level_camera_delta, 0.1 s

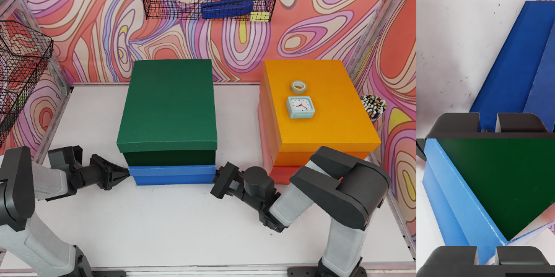R 34 726 418, -70 26 66, 49 -50 71, 0. L -234 724 414, 63 50 60, 25 -86 45, 0. Camera 768, 0 80 60, 100 -1 0

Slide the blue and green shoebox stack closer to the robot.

R479488481502487504500 L517491489500509493500
